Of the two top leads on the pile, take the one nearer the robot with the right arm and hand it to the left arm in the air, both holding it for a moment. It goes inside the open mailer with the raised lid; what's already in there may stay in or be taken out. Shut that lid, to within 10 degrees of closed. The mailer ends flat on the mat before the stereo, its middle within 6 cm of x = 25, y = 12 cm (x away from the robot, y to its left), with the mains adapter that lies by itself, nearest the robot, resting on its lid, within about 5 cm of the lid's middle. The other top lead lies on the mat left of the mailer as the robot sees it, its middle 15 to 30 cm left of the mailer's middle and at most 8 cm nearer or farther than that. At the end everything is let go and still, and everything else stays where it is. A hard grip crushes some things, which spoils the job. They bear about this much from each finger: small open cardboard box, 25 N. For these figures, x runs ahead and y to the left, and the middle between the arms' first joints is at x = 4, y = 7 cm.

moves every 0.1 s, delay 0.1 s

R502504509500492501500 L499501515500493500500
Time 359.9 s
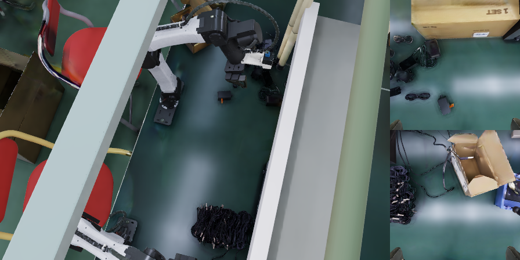C569 R494775245544589487473500404093 L544773402543589487472499404093

R504508519500484501500 L497502530500486500500
R505512527500477502500 L495503543500480500500
R506511532501473500500 L494501546500478500500
R507508532500472499500 L493499545500478499500
R507507533500471498500 L493500545500478499500
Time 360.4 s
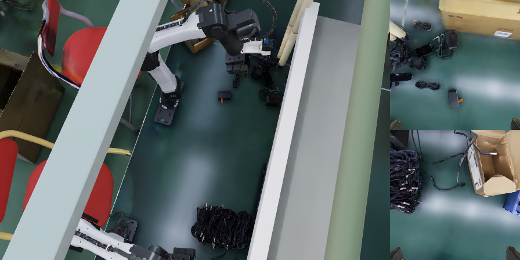C569 R495780253541591498495500400093 L543775417543590497494499400093

R508507534500471498500 L492502545500477499500
R508508534500472499500 L493501545500476499500
R509508533498472499495 L492500544501475498500
R510508533497473500495 L492500544501474498500
R511510533496474501492 L490502542500474499495
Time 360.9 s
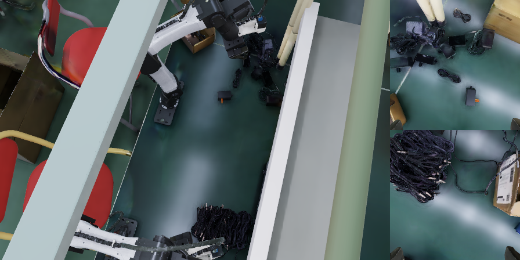C569 R497784263538592509526499403090 L540777434541591509522499403093

R512512532495475503495 L489502541500473499495
R513514530493476504491 L488503537500472499493
R513515528491477504493 L488504535500472500500
R514514527489478504488 L486505532499471500493
R515512526487479504492 L484505531499470500495
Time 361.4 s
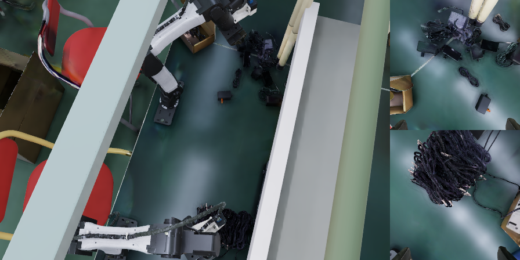C569 R502790278528595514559494419075 L535778449535591523556499417083

R516511525485480504486 L482506527499470500492
R518508525484480503490 L481506525499470500494
R519506525483481503485 L480506524499470500491
R518506524483481503490 L478505523500469500494
R517508524482481504485 L477506523499469501491
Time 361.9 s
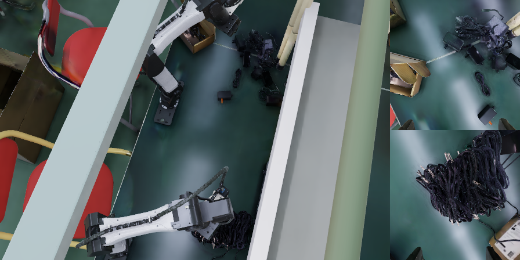C569 R508795290519598502579486440053 L529780458525591532581498441069

R514509523482481505490 L477506522499469501494
R508504513487487504494 L475507522499469502491
R503500503492493502500 L474507520498469502494
R498496495495497501500 L473507520498469502491
R498495495497499500500 L473507519498468503494
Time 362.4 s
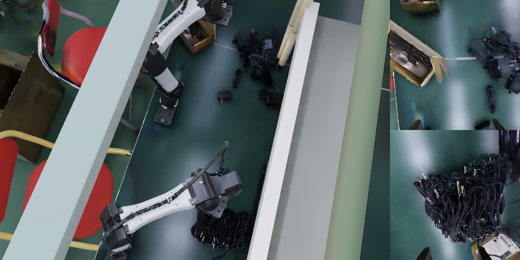C569 R512799297516598492588482456043 L521783467512592537596498474056

R498495497 L473506519499469503491
R498495497 L473504518499469502494
R499495498 L472501519500469502491
R499496499 L472499519500469501493
R499498499 L474500517500471502490
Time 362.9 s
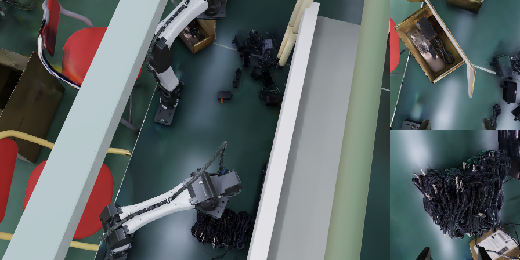C569 R512798297516598491588481457043 L514786473498593536600499506043

L476500514500474502494
L479499511500477502500
L483497507500484502500
L484497505500486503494
L485497504500488503494
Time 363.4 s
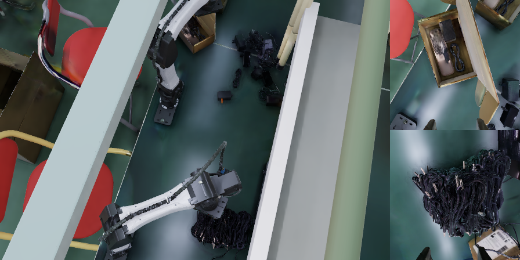C569 R512797296516598490588481457043 L508787479489594533594499533033

L485498505500487503500
L484498506500487503500
L484498506500487503500
L485498505500489503500
L488497503500492503500
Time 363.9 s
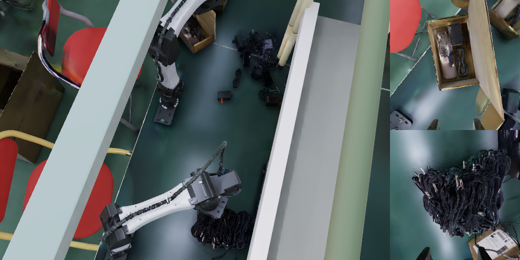C569 R512797296516598490588481457043 L505788482485594532589499545030

L490497500500495503500
L491496499500496503500
L491496499500497503500
L492496499500497504500
L493497500500498503500
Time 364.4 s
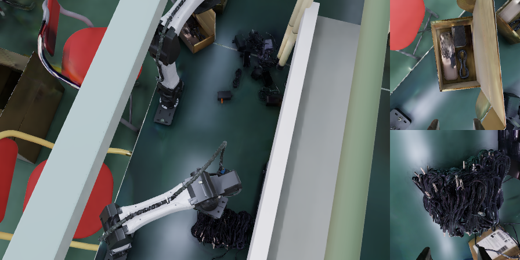C569 R512797296516598490588481457043 L504788482484594531588499548030

L495498500
L497500500
hold
hold
hold
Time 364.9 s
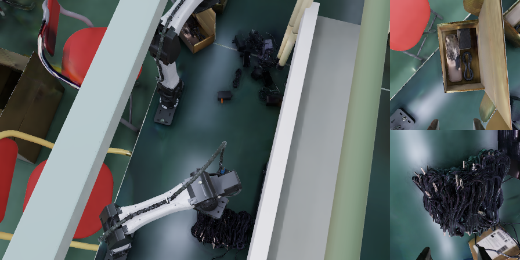C569 R512797296516598490588481457043 L503787482481593531587502549030

hold
R507508509499497502500 L497511503497499498500
R514515517498495504500 L492523506494498496500
R520523524497493506500 L489535507491498495500
R525527529496492507500 L492541507490500493500
R522529528496492508500 L497540508491502491500
R519528525496493508500 L498539510491502490500
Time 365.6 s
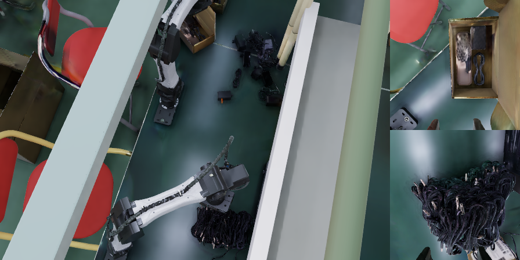C569 R518804303511599488592486463043 L495798484481596520583505555030

R511528515495495510500 L499539510491502490500
R504529508494497512500 L499540510491502490500
R499521504495498510500 L499541509491503490500
R497512502496498507500 L498540509491503490500
R495505495498498504500 L497540510491502489500
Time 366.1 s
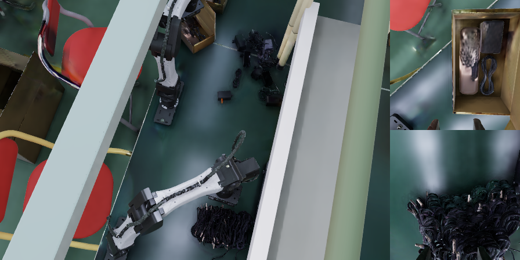C569 R521813307502599485594493466043 L490812488489599508581505558030

R493502489498498503500 L498539509491502490500
R493503488498499503500 L502529506494503491500
R493500486 L503525504495503492500
R495497487 L503522503495503492500
R495496488 L501522502495502493500
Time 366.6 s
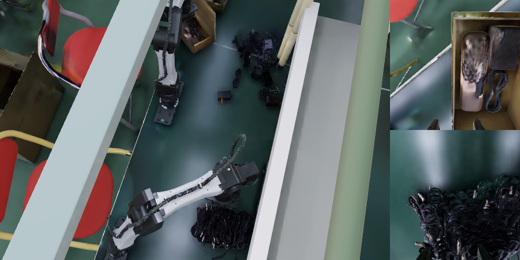C569 R519814303499599483594495466043 L487822491496600500581503559030

R496497490 L501522500494502494500
R497498493 L504516498496502495500
R497499492 L505511498497503495500
R496499491 L506507497498502496500
R495499489 L505507496498502496500
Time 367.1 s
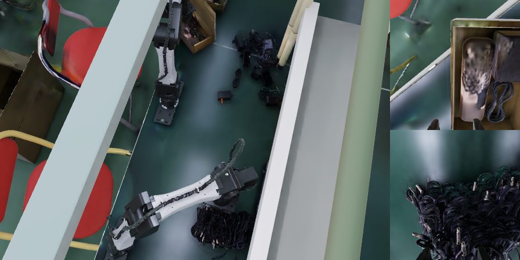C569 R518814300500599484594495466043 L486827492498600497581503559030

R495499489 L505507496498502496500
R496498489 L505507496498502497500
R497499492 L504505496498502497500
R498499495 L503503497
R498499497 L502502498
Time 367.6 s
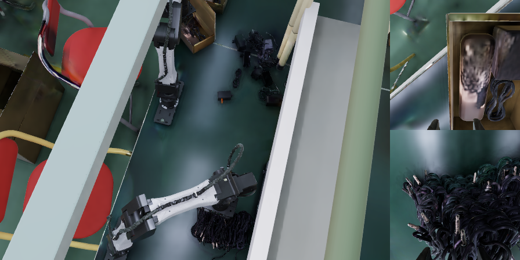C569 R517814297500599484594494466043 L488828491501600495582502558030

R498499498
R498499498
R498499498
R498499498
R498499498
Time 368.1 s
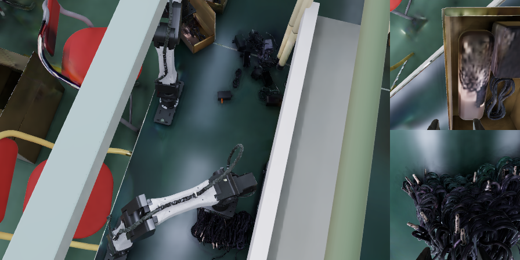C569 R518814297500599484594494467043 L488828491502600495582501557030

R498499499
R498500499
R498500499
R498500500
hold
hold
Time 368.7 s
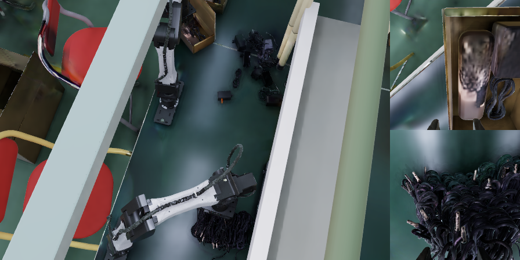C569 R517813296500599483594494467043 L488828491502600495582501557030

hold
hold
R500503501 L497508497504500495500
R501506502 L493517493508501490500
R501506503 L495521495508501490500
R503504503 L502515506510502492500
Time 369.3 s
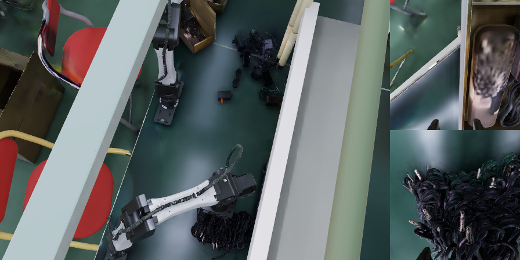C569 R516814296498598482594496467043 L485835485507600494581498559030

R504502503 L509513515510503495500
R504501503 L509517513507502496500
R504501503 L508511511505502497500
R504501503 L507506510504502498500
R504501502501500499460 L506501508503502498500
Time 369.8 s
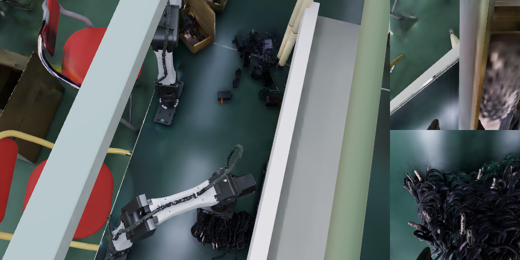C569 R516815296499598482594495467043 L485840488510600500581492558030

R503501502501500499460 L505500505
R502501501500500499473 L505500503
R502501501500500500473 L505500502
R502501501500500500473 L504500502
L502501501500500499475
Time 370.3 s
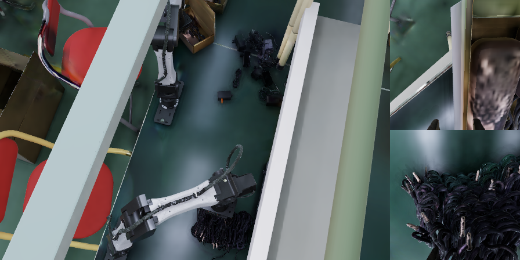C569 R517815296499598483594495467028 L486840489511599502581490557030

R502501501 L502501501500500500475
L501500500500500500489
hold
hold
hold
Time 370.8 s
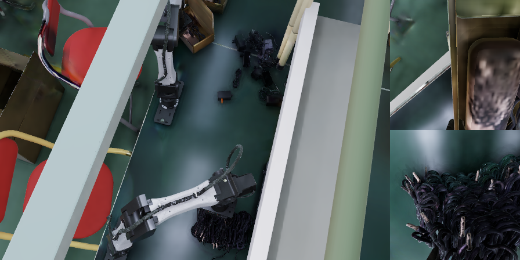C569 R517815296500598483594495467028 L486841489511599502581490557003

hold
hold
R499496500
R498490500
R495484499501502497490
R490480497502503494490
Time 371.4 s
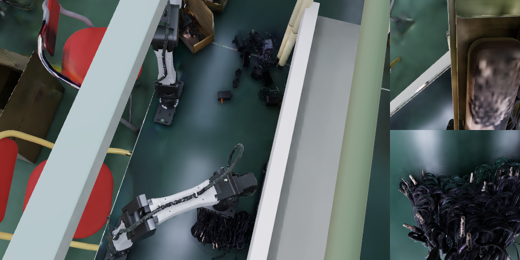C569 R519813297502599484594492467028 L486841489511599502581490557003

R484476496503506490490 L501493500
R481470495505507485490 L501487500
R482467496506508482490 L501475501500500501500
R485469497506508481490 L500463502499500502500
R491481499504506486490 L499461505501499503500
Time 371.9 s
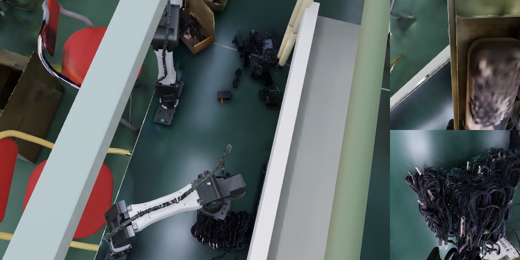C569 R513803295516598489589481460027 L487838488511599499582492556003

R496491500502504492490 L497465504501499503500
R499498500500503496490 L495473499500498503500
L494477498500498503500
R498501499 L494478500501498503500
R498501499 L495478502502498503500
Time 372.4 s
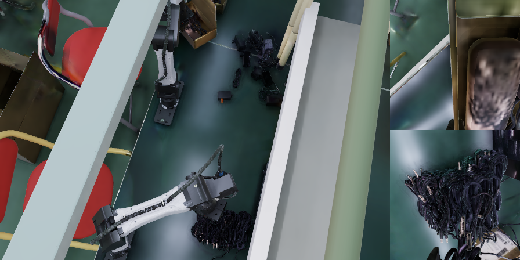C569 R512801295522597490587476456027 L488831489510599496583494556003

R498500499 L495477503503498503500
R498498500 L495478503503498503500
R499497500 L495481503503498502500
R499497500 L495484503503499502500
L495486504504499502500
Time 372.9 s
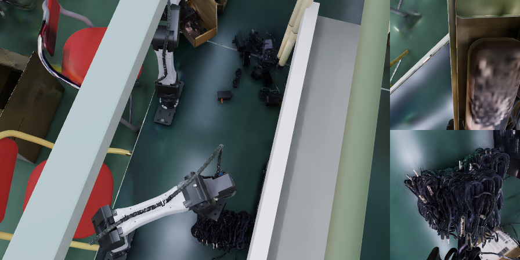C569 R512801295523597489586475456027 L488828489508600495583496556003

L495486504504499502500
L495487505504499502500
L495486505504499501500
L496488505504499501500
L496491503503499501500
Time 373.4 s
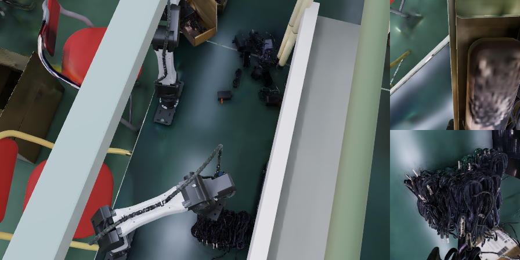C569 R512801295523597489586475456027 L487827489507600496583497556003

L497494501
L498497501
hold
hold
hold
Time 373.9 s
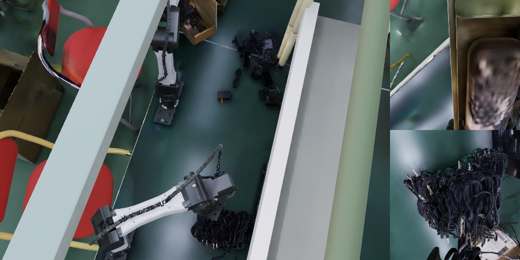C569 R512801295523597489586475456027 L487824489506600498583496556003

R499500500501502500490 L511499491501506499500
R498499500502504500490 L521497481501513499500
R497498500503506501490 L530495472500519500500
R496497501504507501490 L534497466499523500500
R496496501505508501490 L533501465497524500500
R496495501505508501490 L530503463496523501500
R496494501506508501490 L530503463496523501500
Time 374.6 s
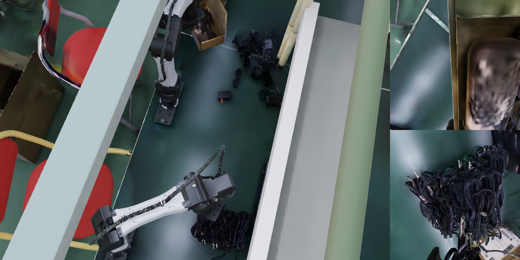C569 R511801295522597490583476449027 L500820480506600500594495533003

R496492502506508500490 L530502463497524501500
R496491502506508500490 L528502463497524501500
R497490501506509499490 L526503462497524501500
R497490501506509499490 L524504461497524501500
R498490501506509499490 L523505459497524501500
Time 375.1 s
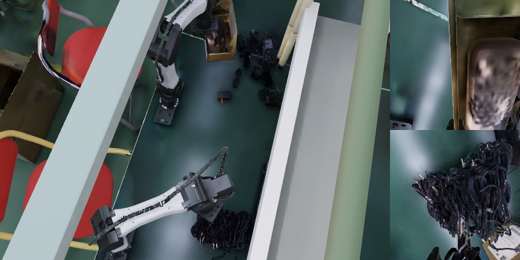C569 R509801296520598492579479442027 L512818468506600499600495506003

R498490501506508500490 L521506458497525502500
R498489501506508500490 L520507457497525502500
R497489501506509500490 L517508457497525502500
R497490501506509500490 L515509456497525502500
R497491502507509499490 L512509456497525502500
